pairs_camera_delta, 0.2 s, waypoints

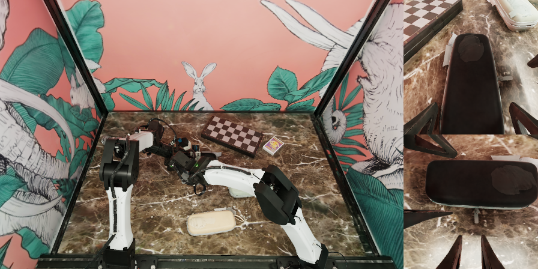R -27 164 947, -2 12 99, 100 1 2, 24. L -71 110 1017, 81 37 45, -1 78 -63, 92. Camera 895, 0 -63 -78

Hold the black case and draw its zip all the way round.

R: position x=+5 y=+3 z=+22 rotation rx=+0.2 ry=+1.3 rz=+0.0 grip=-1 | L: position x=-3 y=+3 z=+6 rotation rx=+0.0 ry=+0.3 rz=+0.0 grip=+1
